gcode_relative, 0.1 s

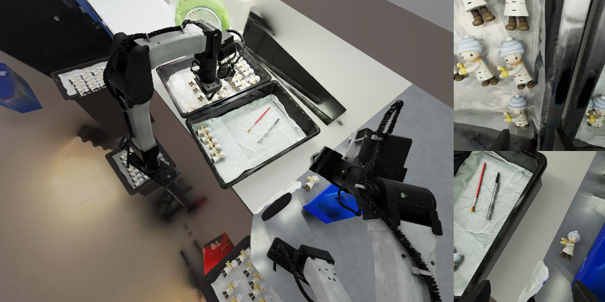R 237 -207 226, 51 30 -81, 10 -95 -29, 70. L 331 267 134, -2 11 -99, -42 -90 -9, 38. Camera -84 -90 721, 38 24 -90, 54 -84 0

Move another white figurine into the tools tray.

T2 G91 G1 X-10.1 Y-10.4 Z-2.9 A0.3 B-0.2 C-0.3 S39.3
